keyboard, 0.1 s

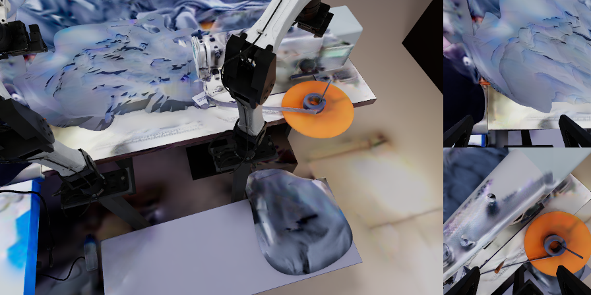R 224 519 654, 18 90 40, 87 5 -49, 84. L -503 502 545, -12 87 48, 97 0 24, 95. Camera 1145, 0 88 47, 100 0 0

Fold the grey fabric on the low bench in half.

R> d22 f7 s13 e6 j1 x4
